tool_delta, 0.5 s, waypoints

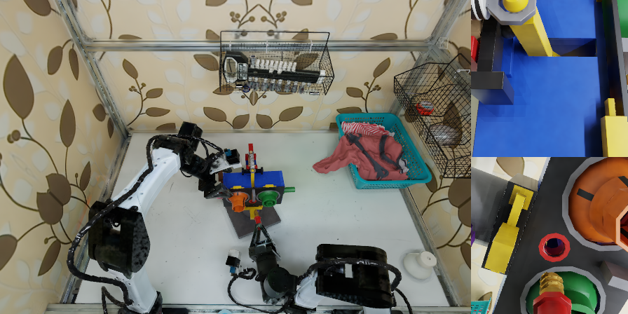R 61 761 345, -13 -2 99, -36 -93 -6, 15. L -31 691 464, 70 71 3, 5 -1 -100, 85. Camera 893, -1 78 63, 100 2 0

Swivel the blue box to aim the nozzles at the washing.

R500500500499501501485 L499500500500500500490
